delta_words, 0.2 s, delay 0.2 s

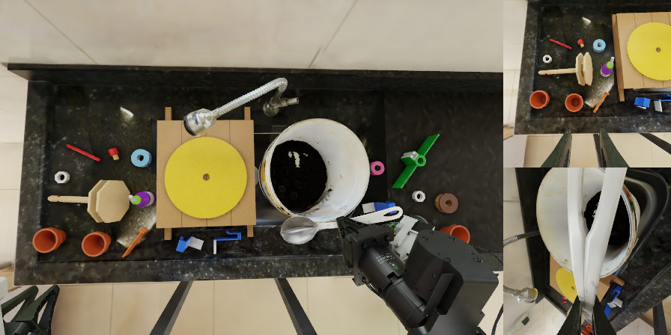R 201 445 -69, -16 86 48, 26 51 -82, 12. L -316 430 -173, 0 82 57, 100 0 0, 31. Camera 692, 6 99 8, 100 -6 0

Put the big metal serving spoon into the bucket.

R left 1 up 23 away 67 tipaway 3 ccw 6 tipright 8 close 6 L right 0 tipaway 0 open 1
